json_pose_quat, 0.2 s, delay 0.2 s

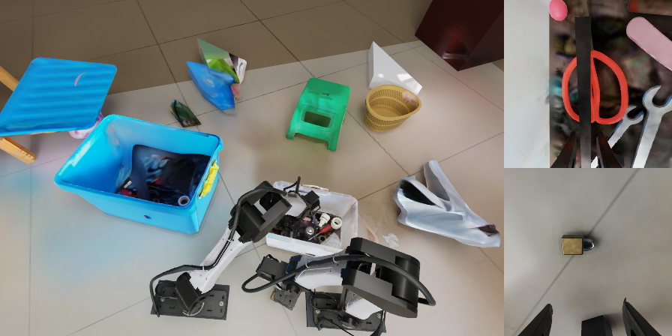R 59 -65 89, 1 -2 -100, 90 -43 1, 62. L 311 -43 30, 15 18 -97, -5 -98 -19, 17. Camera -107 45 1030, 57 4 -82, 7 -100 0
{"right": {"position": [0.059, -0.065, 0.089], "rotation": [0.010, 0.845, 0.534, -0.003], "gripper": 0.062}, "left": {"position": [0.311, -0.043, 0.030], "rotation": [0.095, -0.992, 0.033, -0.072], "gripper": 0.017}}

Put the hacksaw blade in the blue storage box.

{"left": {"position": [0.309, -0.043, 0.028], "rotation": [0.089, -0.994, 0.030, -0.064], "gripper": 0.001}}
